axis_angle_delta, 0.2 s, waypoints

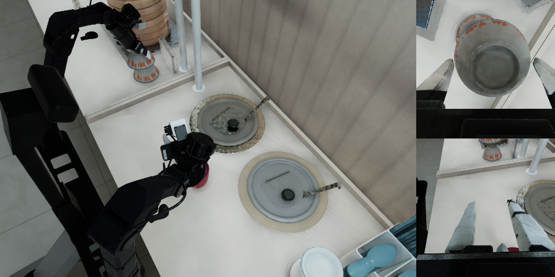R 322 -81 213, 21 93 -29, 97 -25 -7, 40. L 450 411 135, 38 7 -92, 36 -93 8, 101. Camera 113 -559 920, 33 47 -82, 81 -59 -1

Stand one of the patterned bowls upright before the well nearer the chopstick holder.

right position: 0.0 0.8 -0.5; rotation: 0.61 0.11 0.78 1.1; gripper: 4.0
left position: -0.4 -2.5 2.4; rotation: -0.68 -0.73 -0.07 6.9; gripper: 8.5
